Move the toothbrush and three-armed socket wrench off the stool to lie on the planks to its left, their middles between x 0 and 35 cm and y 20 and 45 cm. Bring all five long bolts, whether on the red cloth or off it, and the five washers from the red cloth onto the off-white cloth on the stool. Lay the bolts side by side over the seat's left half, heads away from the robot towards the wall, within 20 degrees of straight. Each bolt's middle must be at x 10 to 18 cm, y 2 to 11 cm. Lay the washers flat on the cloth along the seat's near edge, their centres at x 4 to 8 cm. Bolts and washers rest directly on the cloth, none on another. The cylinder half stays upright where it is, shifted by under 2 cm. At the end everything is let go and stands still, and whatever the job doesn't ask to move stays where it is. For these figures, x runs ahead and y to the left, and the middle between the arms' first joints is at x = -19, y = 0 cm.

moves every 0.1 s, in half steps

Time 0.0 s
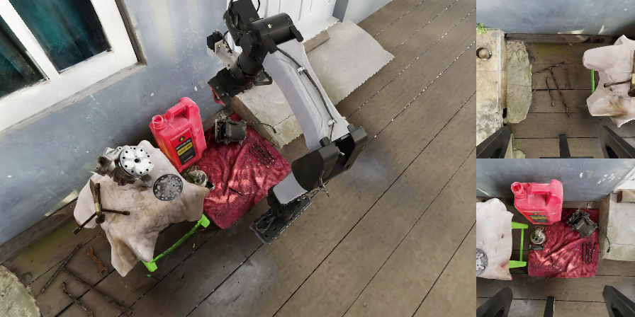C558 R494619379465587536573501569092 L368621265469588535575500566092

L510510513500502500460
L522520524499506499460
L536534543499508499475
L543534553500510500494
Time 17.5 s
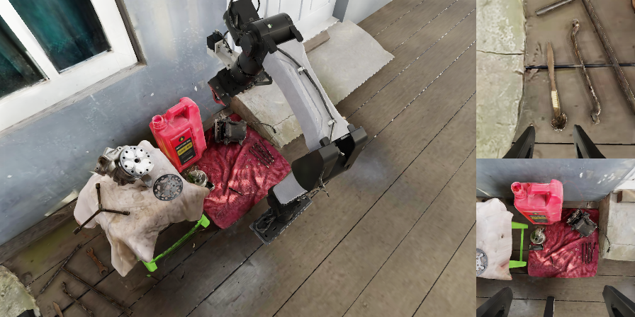C558 R494619379465587536573501569092 L365725240465588533576506565041

L547378552507512490500
L553378549505510486500
L567388543503508477500
L567394537500506475500
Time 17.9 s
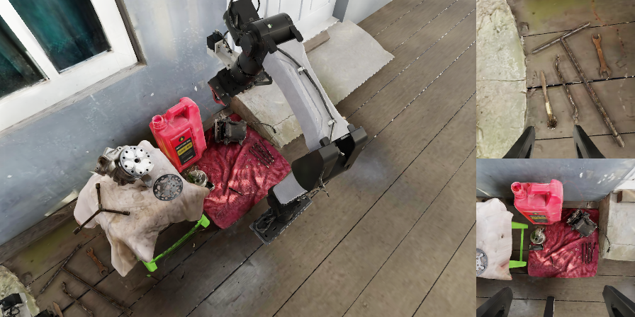C558 R494619379465587536573501569092 L366705248463585539580508559041

L560390536498506476500
L558388535495506479500
L557386536495504482500
L556388540497504483500
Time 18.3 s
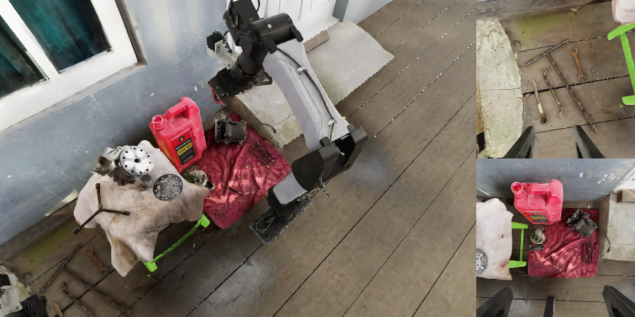C558 R494619379465587536573501569092 L371683257470586541585504552041

L554386544497504486500
L553390554497504489500
L553392563497504492500
L553404577500504494500
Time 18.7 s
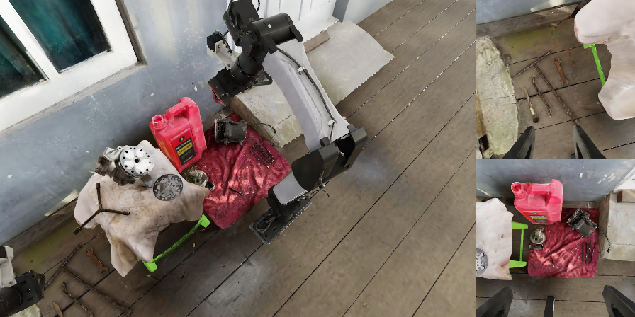C558 R494619379465587536573501569092 L378665269476587543589502545041

L552418584500502494500
L545446580497498494500
L536464574499496496500
L529470570501494499500
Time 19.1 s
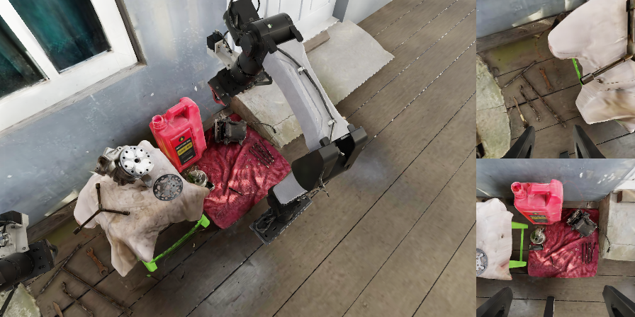C558 R494619379465587536573501569092 L386657284482589542592501539041

L516474546503492500500
L515472554506494503500
L519472563506494503500
L528472583506500503500
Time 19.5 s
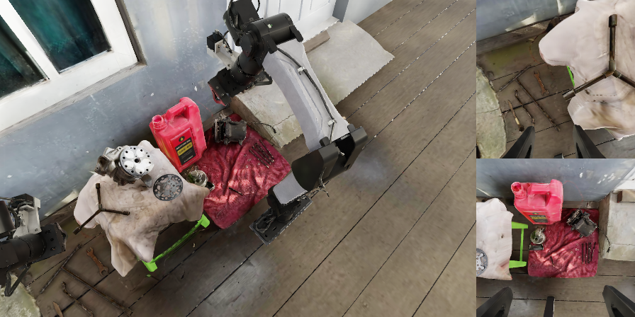C558 R494619379465587536573501569092 L390656293482589541592501538041

L519474563507498501500
L518480559509496503500
L524482565510496504500
L532484579510500504500
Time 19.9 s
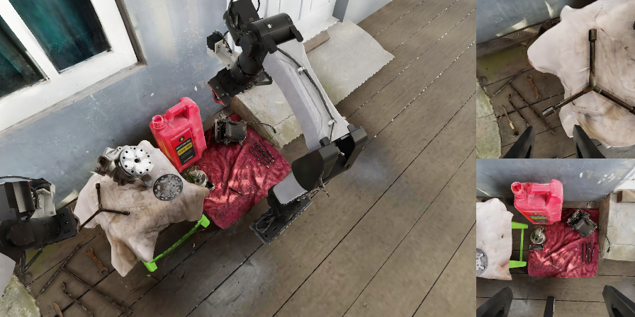C558 R494619379465587536573501569092 L395657301484591539593501536041

L525482569511498503500
L516486558513494504500
L513488549517494505500
L516492549517496505500
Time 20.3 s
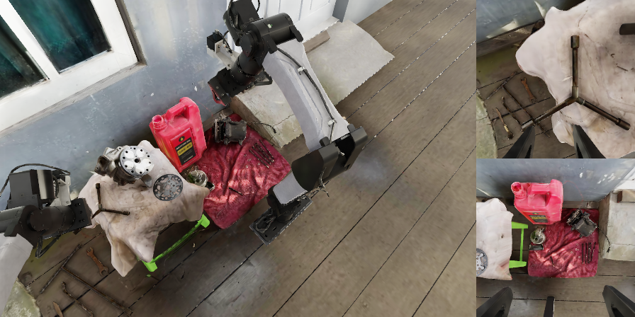C558 R494619379465587536573501569092 L399659307484591538594501535041

L515492548517496505500
L512496542516496504500
L509496537514496503500
L509496534513496504500
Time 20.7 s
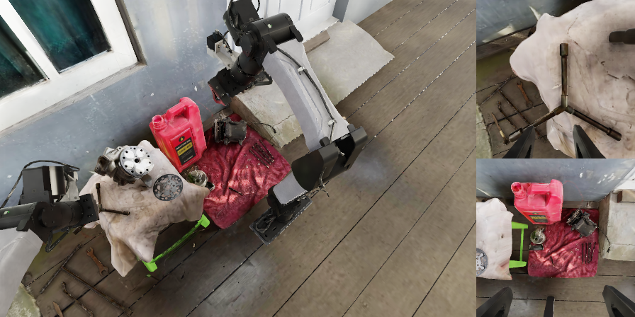C558 R494619379465587536573501569092 L401660311484590540593501536041

L509498531511496503500
L510498530511496503500
L509498531511496503500
L505494527513496504500
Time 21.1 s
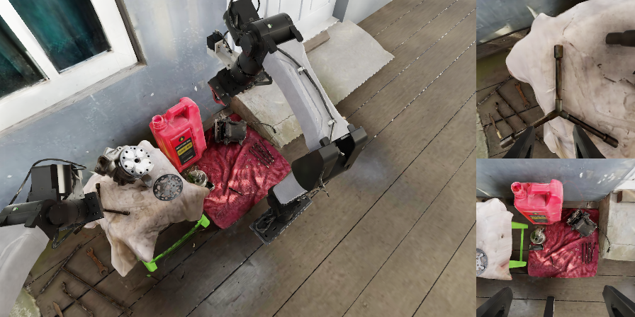C558 R494619379465587536573501569092 L403662312483590539593502536041

L503492523511498503500
L500488520511498503500
L502490518511498503500
L502490518511498503500
L502490518511498503500
